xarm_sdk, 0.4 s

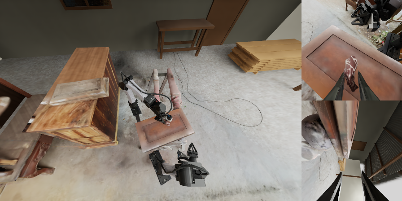R 305 -287 838, 58 81 -3, -8 10 99, 41. L 190 -43 909, 32 -62 -72, -89 -46 1, 28. Camera -45 -250 1667, 23 51 -83, 91 -42 0
right.set_servo_cartesian([304.6, -287.3, 838.1, 91.9, 6.8, 144.7])
right.set_gripper_position(375)
left.set_servo_cartesian([190.0, -42.5, 909.0, 179.3, -44.2, -61.8])
left.set_gripper_position(260)

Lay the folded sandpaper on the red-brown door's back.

right.set_servo_cartesian([304.9, -287.5, 837.9, 91.9, 6.7, 144.7])
right.set_gripper_position(382)
left.set_servo_cartesian([172.0, -59.1, 847.3, 179.4, -42.4, -66.3])
left.set_gripper_position(213)
